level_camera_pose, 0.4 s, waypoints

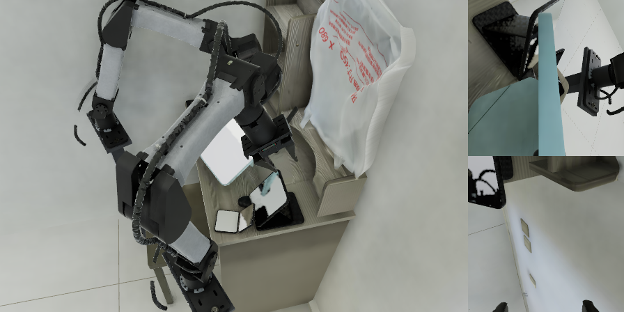R 104 565 484, 52 85 -9, 85 -50 17, 46. L 15 652 717, 21 53 -82, -45 -69 -56, 9. Camera 832, 0 75 66, 100 0 0
R526641371552585491585450517046 L504663429521553418455431444009

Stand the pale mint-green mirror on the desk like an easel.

R535641368543590496590457503047 L503661425512543410433437461000
